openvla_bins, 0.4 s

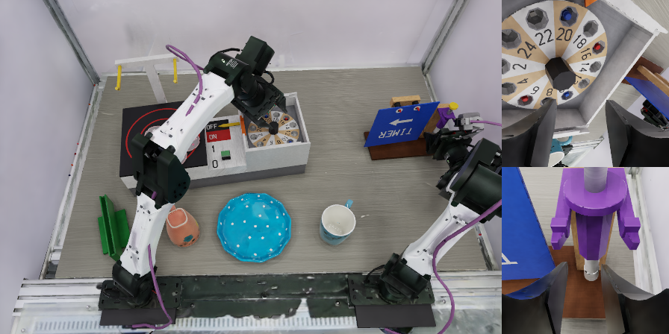R 528 -95 1043, -9 -78 61, 100 -9 3, 32. L 61 -136 952, 33 14 93, 66 -74 -12, 48. Camera 938, -3 -51 -86

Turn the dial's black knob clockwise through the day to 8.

128 140 118 127 130 134 93 128 128 128 128 128 128 143
